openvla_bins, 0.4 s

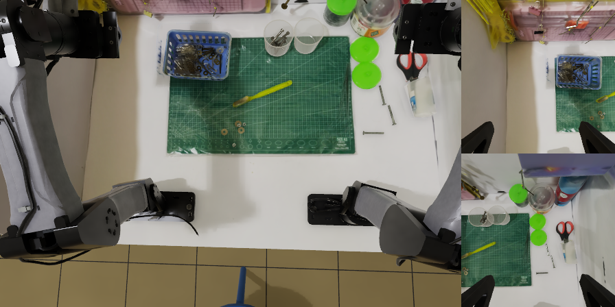R 312 -195 561, 6 -33 94, 100 4 -5, 92. L -238 -202 606, 7 -31 95, 100 3 -6, 92. Camera 844, -6 -17 -98

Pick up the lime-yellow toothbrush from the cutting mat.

128 128 128 128 128 128 255 151 131 144 127 131 149 112
